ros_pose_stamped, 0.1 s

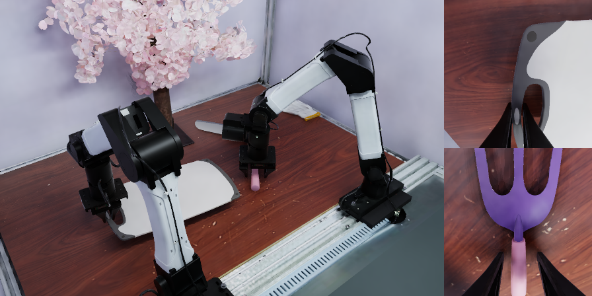R 269 -111 15, 15 -13 -98, -63 -78 1, 49. L 329 330 52, 11 -1 -99, -14 -99 0, 17. Camera -429 535 788, 65 -48 -58, -60 -80 0
right_pose: {position: {x: 0.2689, y: -0.1109, z: 0.0153}, orientation: {x: 0.938, y: -0.332, z: 0.094, w: 0.037}}
right_gripper: {position: 0.0494}
left_pose: {position: {x: 0.3289, y: 0.3299, z: 0.0518}, orientation: {x: 0.996, y: -0.068, z: 0.055, w: 0.003}}
left_gripper: {position: 0.0165}

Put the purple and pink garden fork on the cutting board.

right_pose: {position: {x: 0.2693, y: -0.1121, z: 0.0158}, orientation: {x: 0.937, y: -0.335, z: 0.095, w: 0.038}}
right_gripper: {position: 0.0454}
left_pose: {position: {x: 0.3290, y: 0.3298, z: 0.0518}, orientation: {x: 0.996, y: -0.069, z: 0.055, w: 0.003}}
left_gripper: {position: 0.0000}
